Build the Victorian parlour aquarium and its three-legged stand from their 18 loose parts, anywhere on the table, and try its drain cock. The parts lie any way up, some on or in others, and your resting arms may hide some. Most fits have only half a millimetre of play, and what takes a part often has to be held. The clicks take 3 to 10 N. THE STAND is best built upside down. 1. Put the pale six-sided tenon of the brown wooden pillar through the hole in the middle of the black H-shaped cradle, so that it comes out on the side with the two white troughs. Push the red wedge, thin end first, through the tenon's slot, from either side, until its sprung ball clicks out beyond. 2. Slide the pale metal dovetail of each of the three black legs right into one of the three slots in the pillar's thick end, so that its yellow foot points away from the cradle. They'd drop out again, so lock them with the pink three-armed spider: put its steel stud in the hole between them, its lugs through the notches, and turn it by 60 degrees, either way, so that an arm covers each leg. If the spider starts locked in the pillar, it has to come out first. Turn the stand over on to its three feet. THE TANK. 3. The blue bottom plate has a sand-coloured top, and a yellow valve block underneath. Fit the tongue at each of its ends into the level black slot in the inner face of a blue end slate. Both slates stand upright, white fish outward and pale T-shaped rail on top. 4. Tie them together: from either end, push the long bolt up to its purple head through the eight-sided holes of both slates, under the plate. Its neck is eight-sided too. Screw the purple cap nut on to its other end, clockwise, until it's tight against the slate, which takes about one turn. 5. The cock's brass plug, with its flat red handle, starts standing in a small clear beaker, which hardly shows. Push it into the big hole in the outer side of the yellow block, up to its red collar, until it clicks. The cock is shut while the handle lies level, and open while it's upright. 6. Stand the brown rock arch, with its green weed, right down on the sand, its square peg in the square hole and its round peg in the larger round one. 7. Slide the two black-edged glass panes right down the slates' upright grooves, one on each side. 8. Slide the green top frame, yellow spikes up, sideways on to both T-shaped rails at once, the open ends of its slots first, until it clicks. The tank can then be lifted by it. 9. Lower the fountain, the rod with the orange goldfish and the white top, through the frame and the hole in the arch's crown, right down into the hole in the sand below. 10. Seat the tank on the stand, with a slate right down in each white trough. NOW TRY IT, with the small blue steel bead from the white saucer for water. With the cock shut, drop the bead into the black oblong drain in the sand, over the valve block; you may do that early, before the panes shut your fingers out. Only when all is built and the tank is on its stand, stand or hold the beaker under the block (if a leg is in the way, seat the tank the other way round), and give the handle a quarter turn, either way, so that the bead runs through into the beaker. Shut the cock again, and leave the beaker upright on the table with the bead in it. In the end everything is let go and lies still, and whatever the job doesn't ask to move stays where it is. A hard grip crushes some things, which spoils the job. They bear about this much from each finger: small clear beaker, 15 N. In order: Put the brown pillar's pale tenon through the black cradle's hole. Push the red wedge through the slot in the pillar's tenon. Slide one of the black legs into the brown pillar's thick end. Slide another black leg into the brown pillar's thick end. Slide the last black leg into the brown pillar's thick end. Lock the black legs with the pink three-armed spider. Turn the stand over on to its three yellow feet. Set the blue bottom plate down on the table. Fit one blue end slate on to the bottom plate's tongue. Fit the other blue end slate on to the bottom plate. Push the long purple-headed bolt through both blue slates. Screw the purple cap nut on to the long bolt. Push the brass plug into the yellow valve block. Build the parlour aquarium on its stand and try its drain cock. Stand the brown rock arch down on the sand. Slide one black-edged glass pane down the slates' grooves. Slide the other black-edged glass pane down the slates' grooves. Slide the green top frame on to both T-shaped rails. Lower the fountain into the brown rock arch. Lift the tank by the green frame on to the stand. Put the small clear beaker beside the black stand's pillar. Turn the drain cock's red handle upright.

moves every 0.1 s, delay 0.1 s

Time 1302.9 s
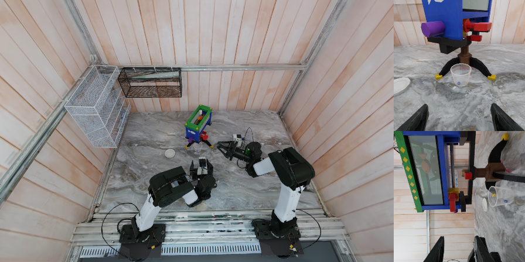C551 R529685379412504547503600498036 L505700364490511599599503510076

R503489500503500501500
R503489500503500501500
R503489500503500501500
R503489500503500501500
R502490500503500501500
R501493500
R500497500
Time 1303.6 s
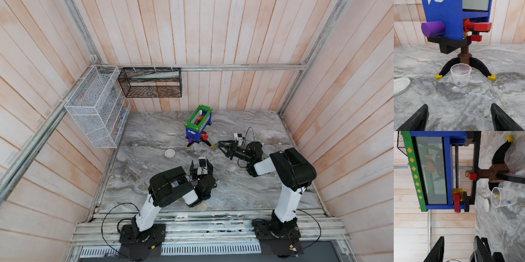C551 R530682379412502548503600500036 L505700364490511599599503510076

hold
hold
hold
hold
